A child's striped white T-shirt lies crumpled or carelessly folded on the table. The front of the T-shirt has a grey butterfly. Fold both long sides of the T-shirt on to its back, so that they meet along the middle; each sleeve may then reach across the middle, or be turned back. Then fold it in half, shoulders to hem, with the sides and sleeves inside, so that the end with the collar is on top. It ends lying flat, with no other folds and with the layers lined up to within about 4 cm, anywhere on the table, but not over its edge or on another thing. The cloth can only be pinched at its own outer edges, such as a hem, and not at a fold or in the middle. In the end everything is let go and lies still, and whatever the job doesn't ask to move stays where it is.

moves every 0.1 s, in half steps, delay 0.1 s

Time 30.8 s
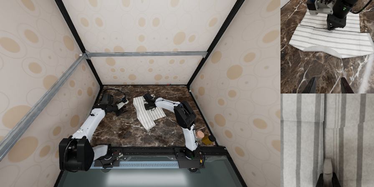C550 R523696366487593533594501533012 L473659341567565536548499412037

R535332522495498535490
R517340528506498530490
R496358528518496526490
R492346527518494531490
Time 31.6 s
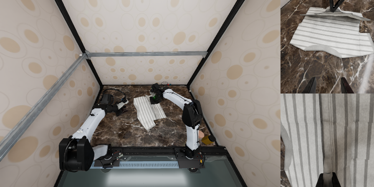C550 R531677367473595515594523527012 L473659341567565536548499412037

R496318522517494539490
R493328525521496536490
R498324523518498541490
R496326509511496545490
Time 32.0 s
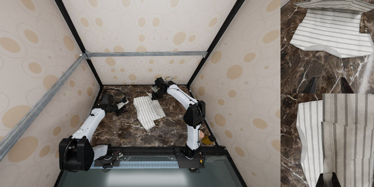C550 R532662369462591515591534525012 L473659341567565536548499412037

R491346507513496539490
R516376519512496541490
R546422520505496538490
R547434522507496533490
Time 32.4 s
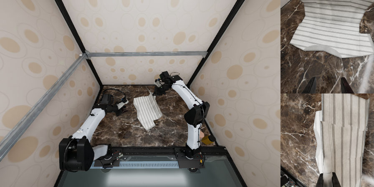C550 R534648370448585512585548523012 L473659341567565536548499412037

R554448533515496529490
R547458533520492525490
R550468532522490526490
R534468528523490519490
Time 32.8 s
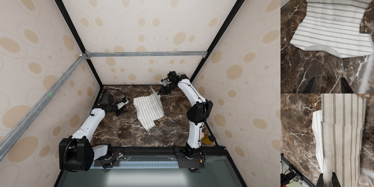C550 R545649373441580508580558516012 L473659341567565536548499412037

R541480533523492517490
R542484535525492518490
R550492536525492518490
R537482538528492517490
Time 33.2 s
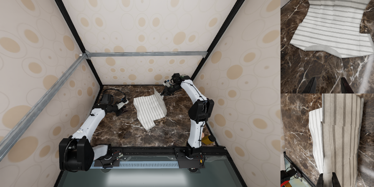C550 R552654375437577506577562515012 L473659341567565536548499412037

R540486541529494513490
R540490541529492513490
R548500542529492513490
R535492537528494511490
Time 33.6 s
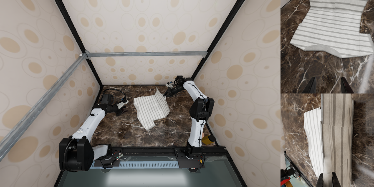C550 R560660378434575505574565513012 L473659341567565536548499412037

R541496539529494509490
R542496542531494510490
R549506546531494510490
R537494542531494510490
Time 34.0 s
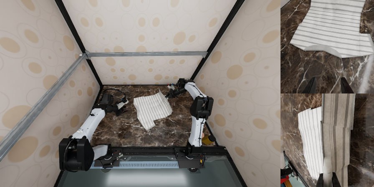C550 R568670380431572504572568513012 L473659341567565536548499412037

R543496544531496508490
R543494544531494508490
R550504549531494510490
R540492545529496507490
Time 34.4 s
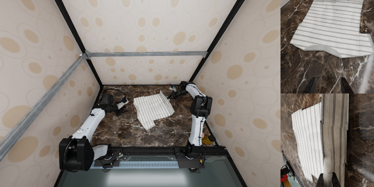C550 R575678382429570504570570513012 L473659341567565536548499412037

R543494544529496509490
R539494543529496509490
R540500545529496509490
R531494537527496508490
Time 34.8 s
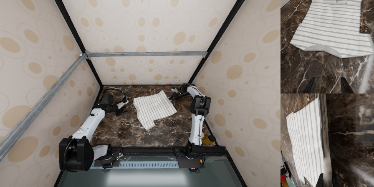C550 R582686386426567505567573513012 L473659341567565536548499412037

R528488534525498507490
R521476536527498508490
R518476537528498506490
R521480534526498506490
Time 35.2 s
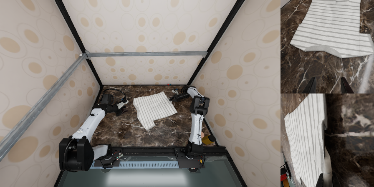C550 R585692386423564505564576512012 L473659341567565536548499412037

R522482532525498503490
R524484533523498500490
R525486531525496497490
R525490531524496494490
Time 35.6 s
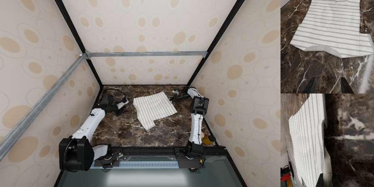C550 R586693387419559506559580512012 L473659341567565536548499412037

R525494529524496494490
R526492527523496491490
R524490526523496490490
R525490524524496488490
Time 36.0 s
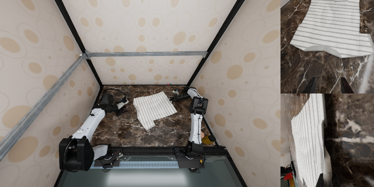C550 R586694388417556506556582511011 L473659341567565536548499412037

R522488526525496486490
R522488526525496486490
R522488526525496486490
R521488523522498487490
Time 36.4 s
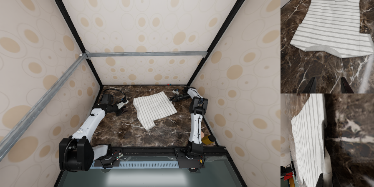C550 R586694388417556506556582512011 L473659341567565536548499412037

R519488522519498488490
R515488516515498489490
R510490512512498490490
R508492507508498490490
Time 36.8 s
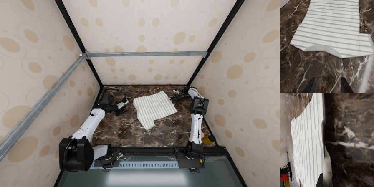C550 R588694390418557509557580517011 L473659341567565536548499412037

R505494504505498493490
hold
R497500497
R497500497
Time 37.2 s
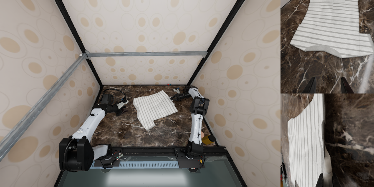C550 R589693391421560511561577521011 L473659341567565536548499412037

R497500497
R497500497
R497500497
R497498497
R497498497
R497498497
hold
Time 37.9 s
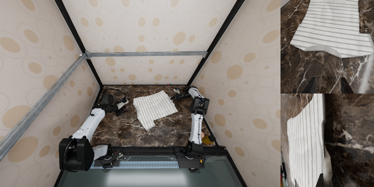C550 R589693391421560510561577520012 L473659341567565536548499412037

hold
R496498499499500504521
R496498499499500504521
R496496500499502504517
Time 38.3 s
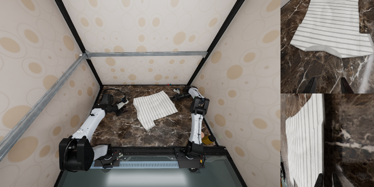C550 R590694391422562510563575521023 L473659341567565536548499412037

R491492501499502508500
R491492501498502510500
R492492499496504509500
R492464499496502509500
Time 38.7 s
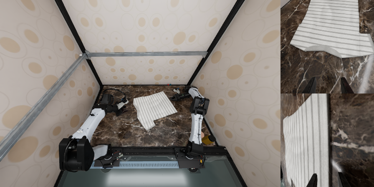C550 R590694391423563510563574522031 L473659341567565536548499412037

R492440499497502507500
R494420500498502506500 L503500499
R494414498498502506500 L504500500
R495432492496502505500 L532512495499502502500
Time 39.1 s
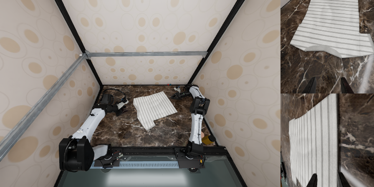C550 R590688392422562511562575522031 L473659341567565536548499412037

R495452492494502504500 L559524492499506504500
R494474487492502505500 L572532491498506506500
R497478492494502504500 L574534496498504506500
R498486495 L572534502498500506500
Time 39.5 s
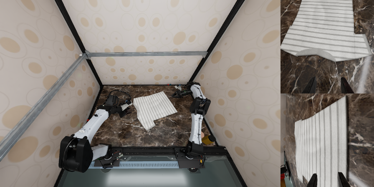C550 R590681392421561511562576522031 L480662338568567531543498410037

R496488499 L576536503498498506500
R496492499 L551524507500496504500
R496494499 L550524510503496503500
R498496499 L557526509503496503500
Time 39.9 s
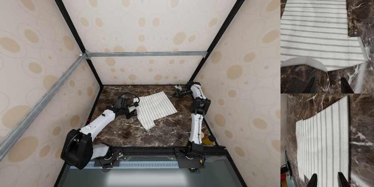C550 R589679392421561510561576521031 L493667336567570526539497408037

L573534504502498505500
L557526502
L554524505504496501500
L558522509506496500500
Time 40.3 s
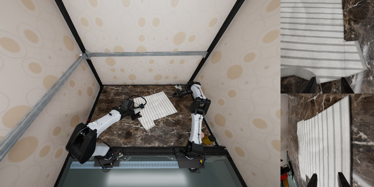C550 R589679391421560510561577520031 L503672335565572523537497407037

L577530506
L561522504
L558516509505496498500
R500504500 L566512512508498495500
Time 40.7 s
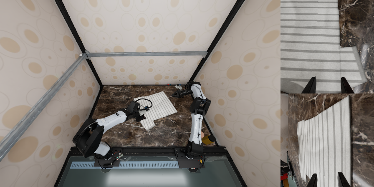C550 R589678392421560511561577520031 L512678333564574521535497406037

R500504500 L577516512508498497500
R500504500 L569506511508500495500
R500504500 L561492519512498492500
R500504500 L556486521512496492500
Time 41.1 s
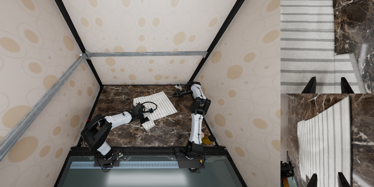C550 R589678392421560511561577520031 L520684331563575519533496406037

R500504500 L554490521510496491500
L552492516509498493500
L544492515507498492500
L539488517509498493500
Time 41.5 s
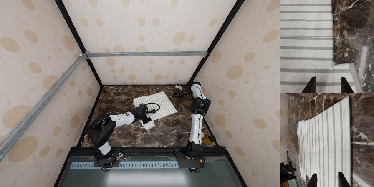C550 R589678392421560511561577520031 L527686331564574520533497406037

L537486516509498493500
L536486514508498495500
L536488514507498494500
L534490513507498494500
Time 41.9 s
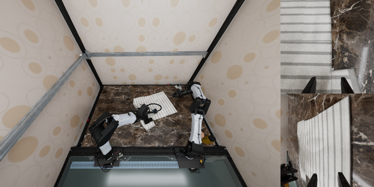C550 R589678392421560511561577520031 L530687331565574520533497406037

L527488514507498494500
L523486513507498494500
L520482514507498494500
L520482514508498495500
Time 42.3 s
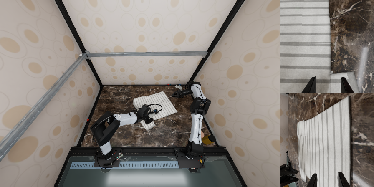C550 R589678392421560511561577520031 L531688331565574520533497406037

L518482513508498495500
L518484513507498494500
L515486512507498494500
L510492508
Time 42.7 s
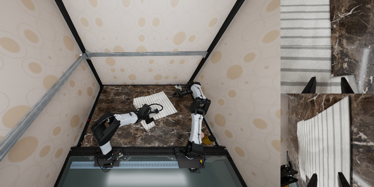C550 R589679392421560510561577520031 L533686332566572522533498406037

L503496503
hold
hold
hold
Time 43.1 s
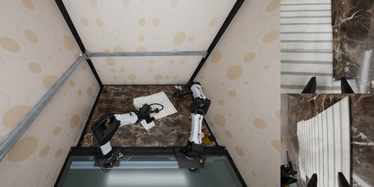C550 R589679392421560510561577520031 L534685333567571524534500406037

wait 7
L522516504
L541528509
L543526510
L542520514
L537510516
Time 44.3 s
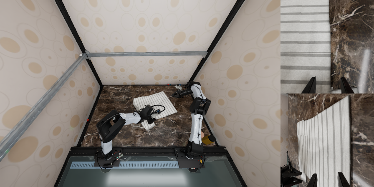C550 R589679392421560510561577520031 L538690333565573522533499406037

L540508519504498495500
L531506514
L520508510
L512506509
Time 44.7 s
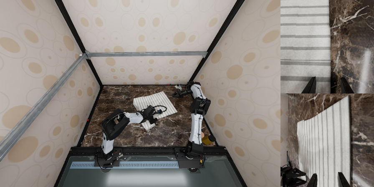C550 R589679392421560510561577520031 L542694334565572522533499406037

L512510509
L508514507
L507512505
L505512504
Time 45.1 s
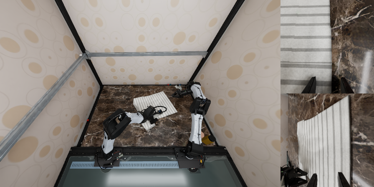C550 R589679392421560510561577520031 L543695335566572523533499406037

L503514503
L502516501
L500514500
L501510498
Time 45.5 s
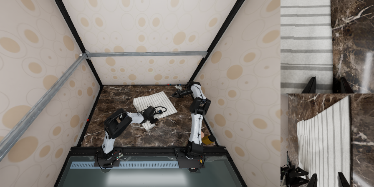C550 R589679392421560510561577520031 L544696336567571523533499406037

L499508497
L499510497
L497510497
L497510497
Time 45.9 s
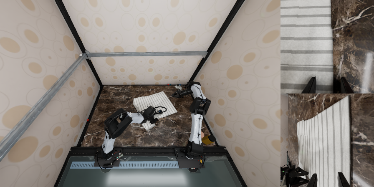C550 R589679392421560510561577520031 L544697336567570524534500406037

L497508497499500502462
L497508497499500502462
L496508494497500503484
L495508496497500503489
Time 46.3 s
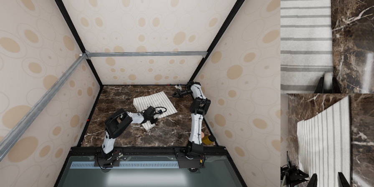C550 R589679392421560510561577520031 L544697336567570524534500406012

L495508496497500503489
L495508496497500503489
L495508496
L495508496
L495506496
L495506496
L495506496
L497506497
L497506497
L497506497
L497506497
L497506497
L497506497
L497504497
L498504499
L498504499
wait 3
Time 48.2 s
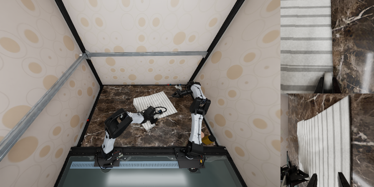C550 R589679392421560510561577520031 L544697336567570524534500406012

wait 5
L495462507496500499490
L493420519494500498490
L491382524491502496490
L488346536495500492490
L501352537506500485490
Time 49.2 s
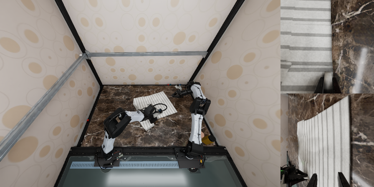C550 R589679392421560510561577520031 L541695336562577516534492406012

L507334548510502478490
L506330556509502478490
L508352552512502479490
L501348571513504477490
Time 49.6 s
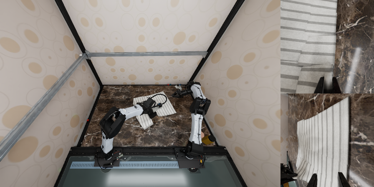C550 R589679392421560510561577520031 L539684339561578512536486408012

L492356576510506480490
L500372566512506479490
L496400573512506481490
L490436567506508485490
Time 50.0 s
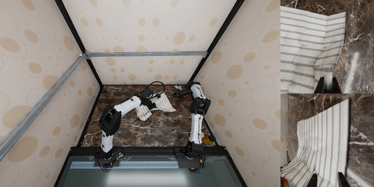C550 R589679392421560510561577520031 L536667352565575512538481409012

L494442573506508485490
L490450582507508481490
L487460585508506479490
L496462571510508480490
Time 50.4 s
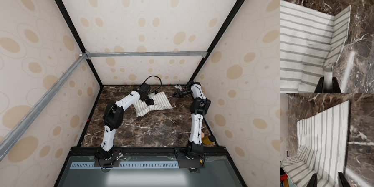C550 R589679392421560510561577520031 L533667360565575506538474411012

L499482564504508478490
L502494561500508477490
L506482552505508476490
L506492545497506473490
